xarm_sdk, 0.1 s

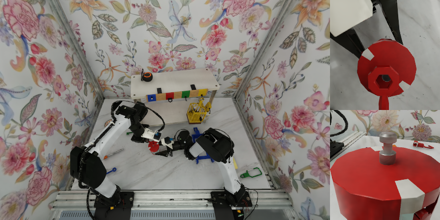R 246 89 80, -15 99 -7, 99 15 4, 51. L 254 137 176, -6 -30 -95, -94 33 -4, 7. Camera -110 31 878, 64 1 -77, 0 -100 -1
right.set_servo_cartesian([246.2, 88.6, 79.9, 151.9, -85.2, 126.8])
right.set_gripper_position(471)
left.set_servo_cartesian([254.0, 136.8, 175.7, -177.4, -17.6, -109.8])
left.set_gripper_position(69)

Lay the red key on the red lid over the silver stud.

right.set_servo_cartesian([246.2, 88.6, 79.9, 150.4, -85.1, 128.2])
right.set_gripper_position(103)
left.set_servo_cartesian([253.7, 137.0, 177.1, -177.9, -17.5, -109.6])
left.set_gripper_position(0)
